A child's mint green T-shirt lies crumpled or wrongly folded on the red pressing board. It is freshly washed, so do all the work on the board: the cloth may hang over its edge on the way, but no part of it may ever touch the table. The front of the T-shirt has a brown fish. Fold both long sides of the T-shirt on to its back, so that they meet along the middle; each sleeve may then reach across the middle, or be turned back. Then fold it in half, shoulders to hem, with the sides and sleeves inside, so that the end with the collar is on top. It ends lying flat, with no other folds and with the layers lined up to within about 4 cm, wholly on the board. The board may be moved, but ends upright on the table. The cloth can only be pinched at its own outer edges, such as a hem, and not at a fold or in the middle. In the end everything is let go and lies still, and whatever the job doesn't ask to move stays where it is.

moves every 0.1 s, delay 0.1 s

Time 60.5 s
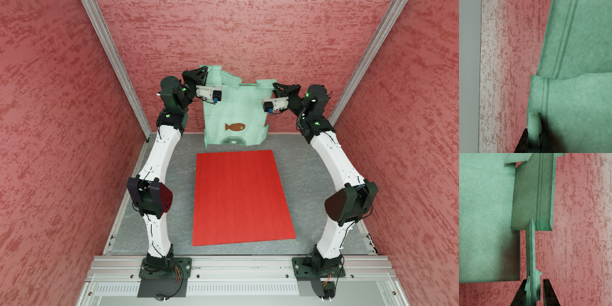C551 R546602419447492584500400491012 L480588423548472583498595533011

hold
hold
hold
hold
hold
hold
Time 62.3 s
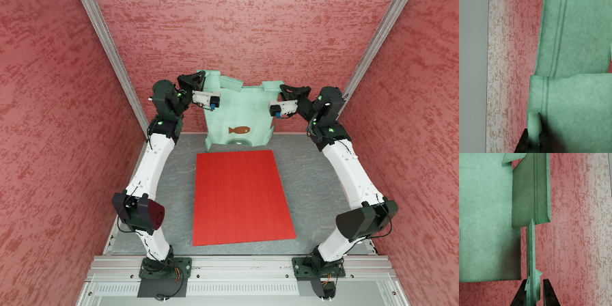C551 R549597403448495585500400495012 L480586406549478585498597526011

R495525478487499500490 L504510475490499499490
R497522475488500500490 L502509473491499499490
R497526473487500500490 L501513471489498499490
R496532467484500499490 L503521464486499499490
R496526477488500500490 L503514474490499499490
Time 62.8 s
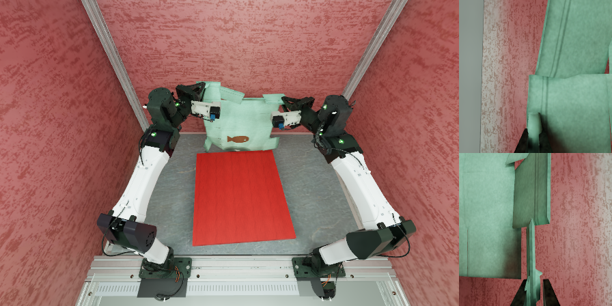C551 R550601389447506585499400507012 L481590393549489586498599514011

R496527477488500500490 L502515473490498499490
R497533477486500500490 L502521474487498499490
R496539473483499499490 L503531470484498500490
R496539470483499499490 L502532467482499499490
R496539471484500499490 L501534467482498499490
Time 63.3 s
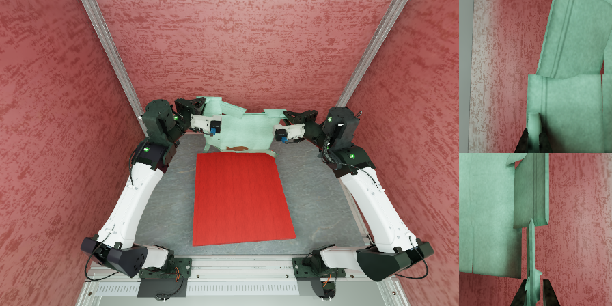C551 R550606376447515584500402518012 L481596379549500587499600501011

R496543472483500499490 L501537468481498499490
R496545475483500499490 L502542471480498500490
R496547477483500499490 L501544472480498500490
R496547477483500499490 L501544472480498500490
R496537485487500499490 L501533482485498500490
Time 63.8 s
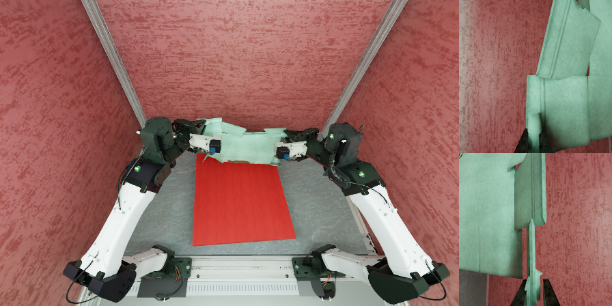C551 R550616363447527581499405532012 L482608364549518585500598480011

R496536485487500499490 L501532482486498500490
R496538484487500500490 L501535481486498500490
R495545480486499499490 L502541475485499500490
R495536485488499499490 L501530481489499500490
R495535485489500499490 L500528481489499500490
